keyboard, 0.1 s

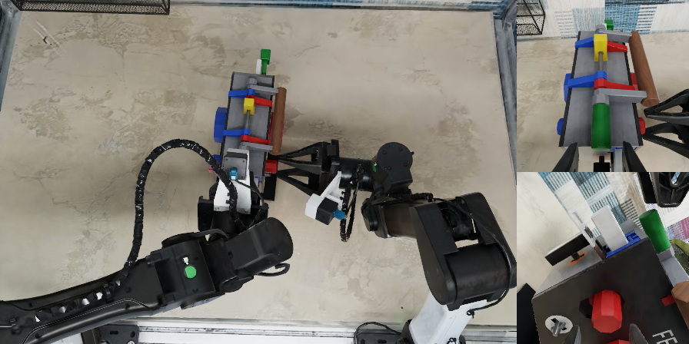R 57 848 279, -99 1 11, 5 -87 49, 37. L -24 761 228, 10 48 87, 99 0 -11, 30. Camera 1002, 1 95 30, 100 -1 0

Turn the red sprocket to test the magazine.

R> d2
